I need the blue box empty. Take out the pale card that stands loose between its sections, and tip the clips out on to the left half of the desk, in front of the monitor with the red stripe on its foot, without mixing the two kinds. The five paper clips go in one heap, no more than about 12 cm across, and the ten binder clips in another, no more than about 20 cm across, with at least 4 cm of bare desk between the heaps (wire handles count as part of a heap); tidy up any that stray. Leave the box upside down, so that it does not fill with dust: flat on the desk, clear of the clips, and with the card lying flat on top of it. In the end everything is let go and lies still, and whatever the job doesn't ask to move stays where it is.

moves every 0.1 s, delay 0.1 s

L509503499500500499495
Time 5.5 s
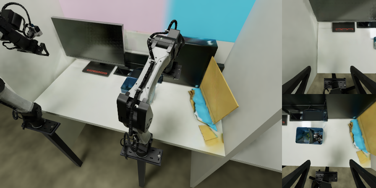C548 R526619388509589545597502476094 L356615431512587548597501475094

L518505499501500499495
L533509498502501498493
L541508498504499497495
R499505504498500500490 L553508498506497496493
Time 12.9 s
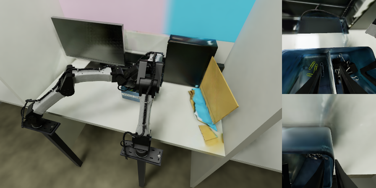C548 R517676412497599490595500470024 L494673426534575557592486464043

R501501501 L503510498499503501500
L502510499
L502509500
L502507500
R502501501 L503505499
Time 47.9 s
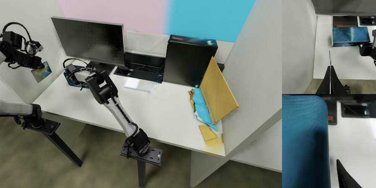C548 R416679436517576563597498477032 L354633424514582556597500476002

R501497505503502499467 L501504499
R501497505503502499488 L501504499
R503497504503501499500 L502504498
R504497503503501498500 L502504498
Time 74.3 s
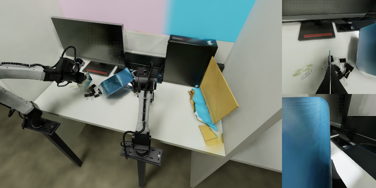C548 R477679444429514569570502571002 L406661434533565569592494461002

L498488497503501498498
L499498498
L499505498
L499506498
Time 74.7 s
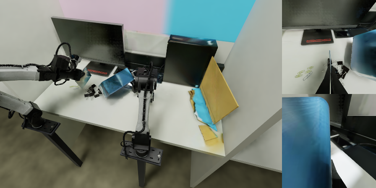C548 R477679444429514569570502571002 L405655434537559572591492460002

L499506498
L499507498
L499506498
L499506498
L499506498
L499506498
L499506498
L499506498
L499506498
L499506498
L499506498
L499506498
L500505499
L500503499
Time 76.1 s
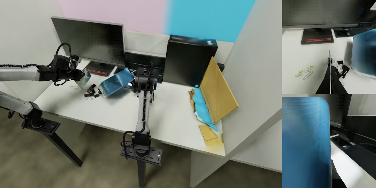C548 R477679444429514569570502571002 L405655433536560571591492460002

L501502500
L501502500
hold
hold
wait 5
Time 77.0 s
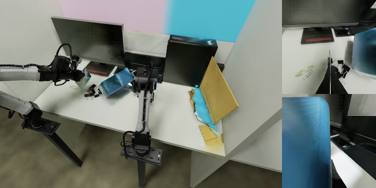C548 R477679444429514569570502571002 L405656433536561571591493460002

hold
L514494504499503501498
L527490508498507503498
L539482514497510504498
L535476512500509501498
L535475511500509501498
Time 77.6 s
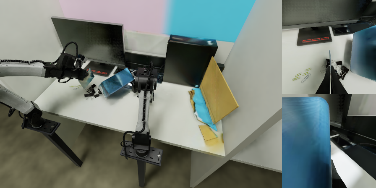C548 R477679444429514569570502571002 L412656437536565567589496455002

L535480509498510503498
L542480512497512504498
L533482508498510503498
L532483507497510503498
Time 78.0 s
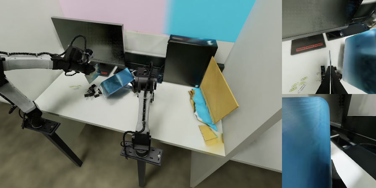C548 R477679444429514569570502571002 L423651441540567562585497447002

L534483507497510504498
L541481510496512504498
L532484506497510503498
L531487501497510504498
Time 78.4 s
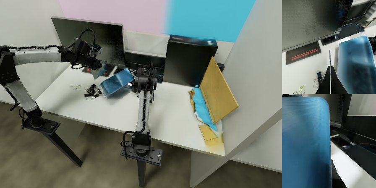C548 R477679444429514569570502571002 L434646446544571556580499439002

L534489498496510505498
L534489498497509504498
L532493490497507503498
L527498481497504502498
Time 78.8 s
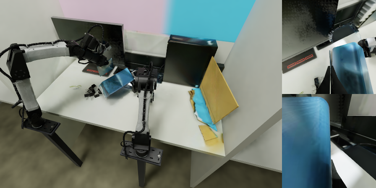C548 R477679444429514569570502571002 L445643447546574550574500432002

L526500478498502501498
L524500478
L518497485
L514494492501496499498
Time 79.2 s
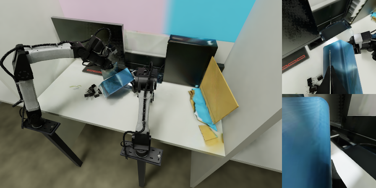C548 R477679444429514569570502571002 L453645438547576544569500427002

R499500500500500500514 L512493495501495499498
R499500500500500500514 L514494492501497498498
R504502494499500498515 L515494490500497498498
R510504488497500497505 L514494492500497499498
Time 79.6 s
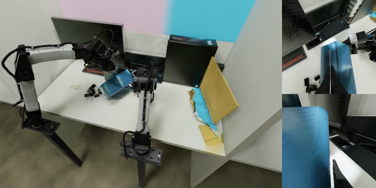C548 R478678444430514570571502571016 L456645435546576545569501428002

R514507483495500495507 L515495491500497498498
R515510481494499495505 L515496490500497498498
R514514480493498494507 L513497491500497499498
R513518478492497494500 L514497491500496499498
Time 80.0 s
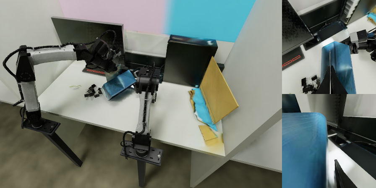C548 R483677441432517571572500569024 L460644432547576546569501428002

R512520477491497494500 L514498491500496499498
R511520477491497495500 L513499491500496499498
R510521477491497495500 L509500495500496499498
R509521477491496495500 L505500499499496500498
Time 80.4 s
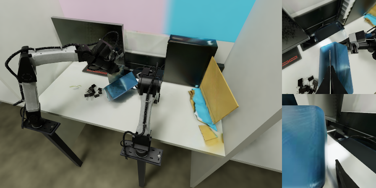C548 R489679436433523571573499569027 L464643428548575546569500427002

R509522476491496495500 L502500503500496500498
R509523475490496496500 L501497504500496500498
R508523474490497496500 L501495504501496499498
R508523473489497496500 L502494504501496499498
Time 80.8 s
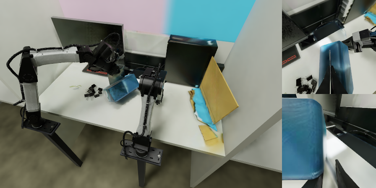C548 R494681432435530570573498569027 L464645427547576545569500428002

R509520471490496497500 L502494504501496498498
R511517470490496497500 L502494504501497498498
R511511468489496497505 L502494505501497499498
R510506467488495497505 L502494504501497499498
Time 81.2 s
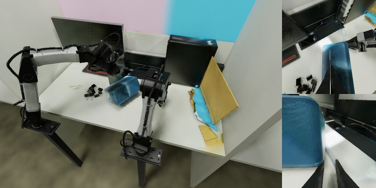C548 R501683427438537569573497568028 L464645427547576545569500428002

R508493467487495495512 L502494504501497498498
R508483468485495494510 L503494504501497498498
R508477471484495493514 L503494505501497498498
R508482473483497494510 L503494504501497498498
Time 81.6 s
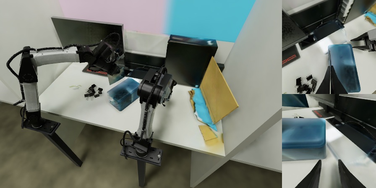C548 R506676421440545566572495569043 L464645427546577545569500428002

R505493472481498496505 L503494504501497498498
R499506474482498499500 L503494504501497498498
R498506476484498499510 L502494505501497498498
R499502479486498499510 L503494505501497498498
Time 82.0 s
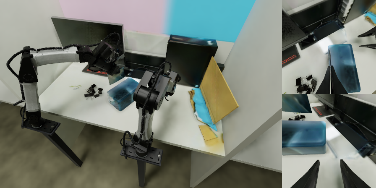C548 R510670417443554562572495570052 L464645427546577545569500428002

R502496483489498498505 L503494504502497499498
R503494486491498498500 L503494504502497499498
R501496486491498499500 L502495504501497499498
R499499485490498499500 L501495504501497499498
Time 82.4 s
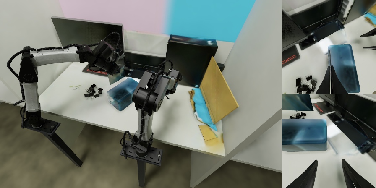C548 R511667414445559559571496570059 L465645428547576545570500428002

R499498486491498499500 L501496504501497499498
R500497486491498499500 L501496503
R500498488492499500500 L501496503
R499500489493499501500 L501496503
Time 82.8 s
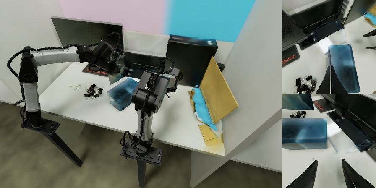C548 R512665413447562557571496570059 L465644428547576545570499428002

R497503490493498501500 L501496503
R496503491494498501500 L501496503
R497503492495498501500 L501496503
R497503492495498501500 L500498502
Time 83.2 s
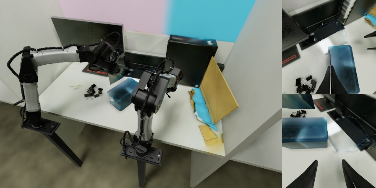C548 R513665412447563556571497570059 L465644428547576546571499429002

R497502492495498501500
R497502492495499502500
R497502493495499502500
R497502493495499502500
R497503493495499502500
R496503493495499502500
R496503492494499502500
R496503492494499502500
R496503492494499502500
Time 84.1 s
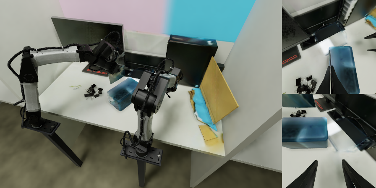C548 R513665412447563556571497570059 L465643428546575547571500430002

R496503492495498502500
R496502493495498502500
R496502493495499502500
R497502493495499502500
R496503493495499502500
R496503492495498502500
R496503492494498502500
R496503492494499502500
R496503493495499502500
R497503493495499502500
R496503493495498502500
R496503492494498502500
R496503492494499502500
R497502493495499502500
R497502493495499502500
R497502493495499502500 L503503498495500494498
R496502493495499502500 L505506495489500489498
R496503493495499502500 L508509492484500483498
R497502493495499502500 L513503491481500477498
R497502494495499502500 L515493494481499473498
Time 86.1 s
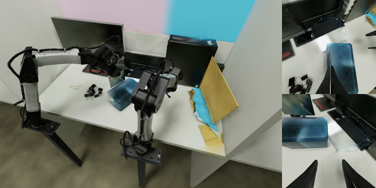C548 R512665412447564556571497570059 L465651426548578540573491432002

R497502494495499502500 L518483495482499470498
R497502494496499501500 L518485492481500470498
R497503494496499501500 L518486489480501470498
R497503494496499501500 L518487488480502471498
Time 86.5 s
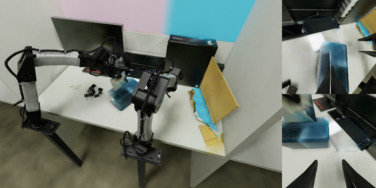C548 R512665412447564556571498570059 L467653425562573529571464440002

R497503494496499501500 L517488488480502471498
R497503494496498502500 L516489488480502472498
R497503494496498502500 L515489487480502472498
R497502495496499501500 L513490487483503475498
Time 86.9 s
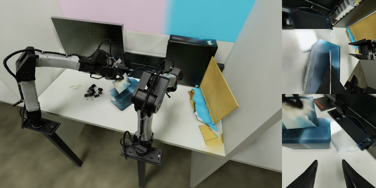C548 R512665412447564555571498570059 L470656424576562519562439452002

R498502496497499501500 L512491488485503477498
R498502496497499501500 L510493491489504482498
R498502496497499502500 L508495494493504485498
R498502496497499501500 L507498498497504488498
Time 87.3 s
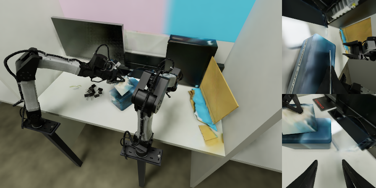C548 R512665411447564555571498571059 L472658421585552512552423463002

R498502497497499501500 L505502500499503491498
R498502497497499501500 L504500500500503493498
R498502497497499501500 L502499500500503494498
R498502497497499501500 L501499500500503495516
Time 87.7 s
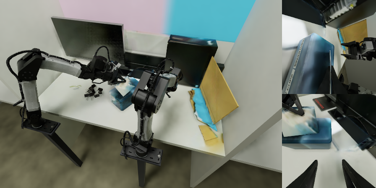C548 R512665411447564555571498571059 L473659421587547511548420464002

R498502497497499501500 L501499499500503496516
R498502497497499501500 L501498499500504496512
R498502497 L501497500500504496500
R498503497 L501496499500504496500
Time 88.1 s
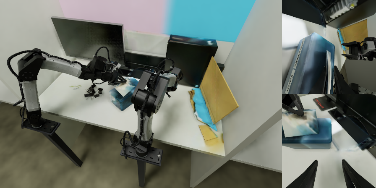C548 R512665411447565554571499571059 L473660421587547511548420464017

R499504498 L501496500500503496500
R499503499 L496498504501503496500
R499503499 L491501509501503496500
R499503500 L487503513501503496500
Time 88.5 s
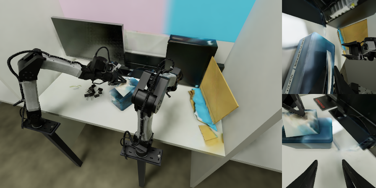C548 R512665410446565553570500571059 L473660421587548511548420465017

R499503500 L485503515501504495500
R500503500 L485499515502505495500
R499503500 L483496515503506494500
R499503500 L479488516504506495500
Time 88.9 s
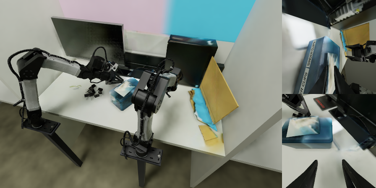C548 R512665410446565553570500571059 L467663427587549512550419468017

R499503500 L475480515504506495500
R499503500 L467464513504506496511
R499503500 L460450508504506497511
R499503500 L455448500507506501513
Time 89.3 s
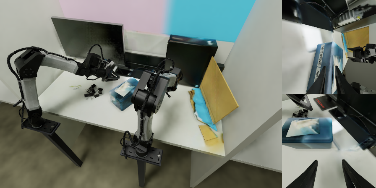C548 R512665410446565553570500571059 L459662434586549513550419469025

R500503500 L454455494509507505508
R500503500 L463472489507507507505
R500503500 L461485487507506511509
R500503500 L458490487508505514508
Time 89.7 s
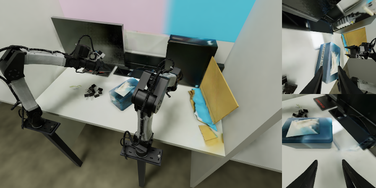C548 R512665410446565553570500571059 L446651435583553515555425464037

R500503500 L459489490509504513500
R500503500 L455488492512502514508
R499503500 L452490492512501516508
R500503500 L456493492511501515500
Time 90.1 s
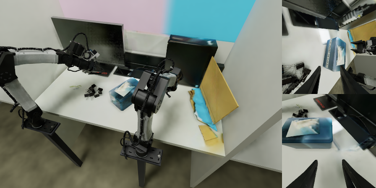C548 R512665410446565553570500571059 L435650433575564518564436459048

R500503500 L453496492511501516508
R500503500 L450499492510501518508
R500503500 L453501492509501517500
R500502500 L452499491510500518508
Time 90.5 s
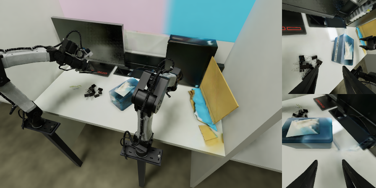C548 R512665410446565553570500571059 L423648431564573525574450454057

R500502500 L450499490510500518508
L454499491509500517500
L451499492509500517508
L453500492509500517508
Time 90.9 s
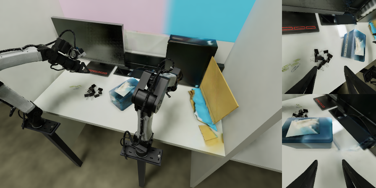C548 R512665410446565553570500571059 L411647429551580532581467452066

L454501492508500517500
L467500493506501512500
L471499494506501511508
L474500494505501510508
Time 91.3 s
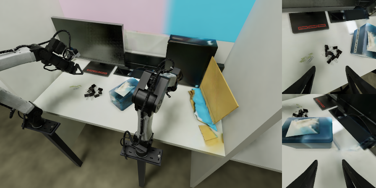C548 R512665410446565553570501571059 L400647428539584538586482451074

L474499494505501509500
L476498495504501507500
L479499495504501506500
L482499495503501506500
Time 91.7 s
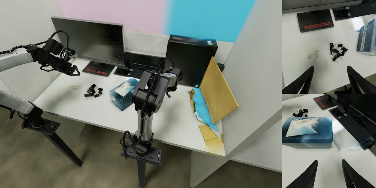C548 R512665410446565553570501571059 L394647427532585542587491451079

L483499495503501505500
L484498496503501505500
L484498495503501504500
L487498495503501503500
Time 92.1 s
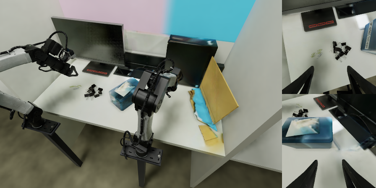C548 R512665410446565553570501571059 L391647427528586543587496451079

L489499495502501502500
L492498496
L493499497
L494499497
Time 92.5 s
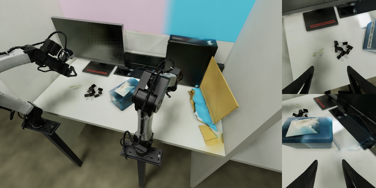C548 R512665410446565553570501571059 L390647427526586544587498451079

L494498497
L494498497
L494498497
L494498497
L494498497
L495499496
L498500497
L500500498
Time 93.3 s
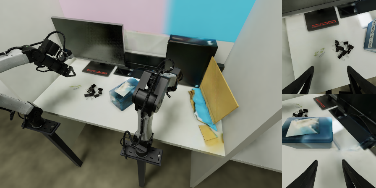C548 R512665410446565553570501571059 L388647426526585545587499451079

hold
hold
hold
hold
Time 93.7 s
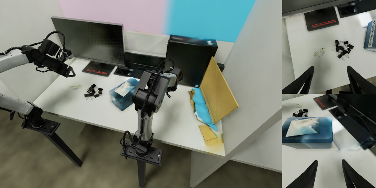C548 R512665410446565553570501571059 L388647426526585545587500451079

hold
hold
hold
hold
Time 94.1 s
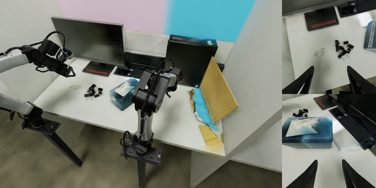C548 R512665410446565553570501571059 L388647426526585545587500451079

hold
hold
hold
hold
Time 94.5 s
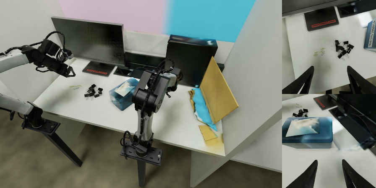C548 R512665410446565553570501571059 L388647426526585545587500451079

done
